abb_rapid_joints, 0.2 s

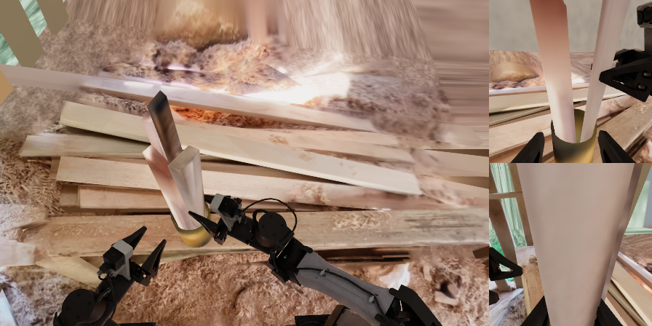R joints 48 80 46 36 -14 -3, 265 63 304, 46 89 3, 88 -46 5, 41. L joints -34 11 18 -5 0 -2, 203 170 268, 83 -55 3, -56 -83 3, 56. Camera 8 5 979, 48 -7 -88, -4 -100 6
T_ROB_R: MoveAbsJ [48.0,79.6,46.2,35.8,-14.4,-3.3], vmax, fine, tool0;
T_ROB_R: g_MoveTo 41.3;
T_ROB_L: MoveAbsJ [-34.4,10.7,17.8,-4.6,-0.3,-1.9], vmax, fine, tool0;
T_ROB_L: g_MoveTo 55.5;

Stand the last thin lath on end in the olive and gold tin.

T_ROB_R: MoveAbsJ [47.9,79.6,46.3,35.7,-14.6,-3.0], vmax, fine, tool0;
T_ROB_R: g_MoveTo 79.8;
T_ROB_L: g_MoveTo 56.3;
